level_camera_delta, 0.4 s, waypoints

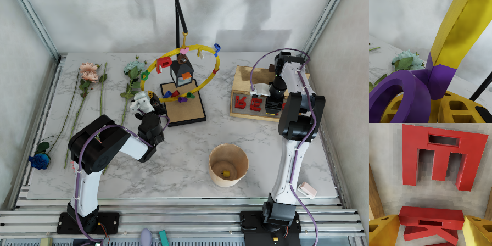R 362 916 618, 0 100 0, 17 0 99, 57. L -132 806 588, -22 -4 97, 90 -38 19, 11. Camera 950, 1 87 50, 100 -1 0

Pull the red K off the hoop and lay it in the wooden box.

R500500500501500500511 L503502499499503501489
